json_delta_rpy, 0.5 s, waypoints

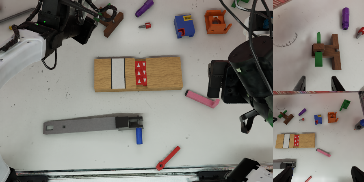R 207 -215 340, 64 0 -77, 0 -100 0, 92. L 466 97 80, 57 -41 -71, -59 -81 0, 37. Camera 0 0 854, 31 -5 -95, -3 -100 4

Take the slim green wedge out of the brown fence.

{"right": {"position": {"x": -0.1, "y": -0.1, "z": -0.1}}, "left": {"position": {"x": 23.7, "y": -18.3, "z": -28.7}, "rotation": {"roll": 0.3, "pitch": -0.3, "yaw": 0.0}, "grip": 0.39}}
